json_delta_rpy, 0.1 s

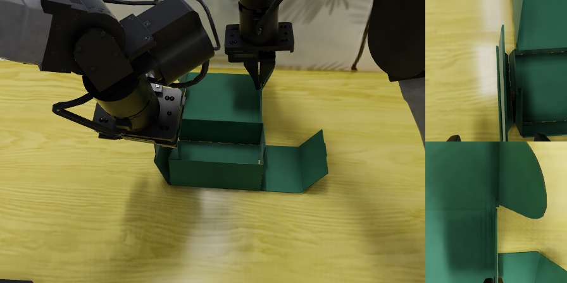R 362 -73 100, -2 -9 -100, -1 -100 9, 2. L 229 86 112, 46 -2 -89, -9 -100 -3, 56. Camera -148 -21 514, 67 3 -75, 5 -100 0

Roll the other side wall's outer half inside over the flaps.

{"right": {"position": {"x": -0.2, "y": 0.5, "z": 0.0}, "grip": 0.00}, "left": {"position": {"x": 0.4, "y": -0.1, "z": 0.6}}}
